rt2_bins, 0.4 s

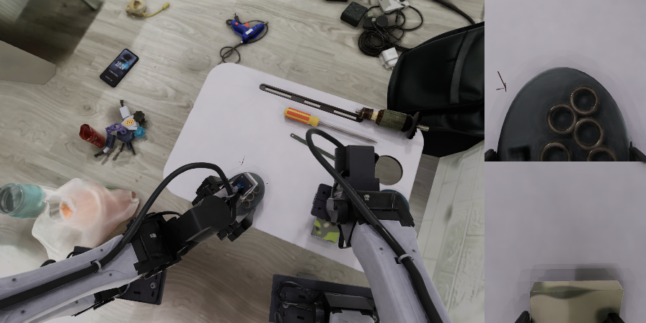R 215 -226 37, 14 -6 -99, -20 -98 3, 47. L 208 -17 45, 52 -43 -74, -67 -74 -4, 86. Camera 141 -76 667, 23 9 -97, 12 -99 -6

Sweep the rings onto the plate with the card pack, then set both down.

0 128 128 124 128 129 128 248 140 125 122 128 128 128 131
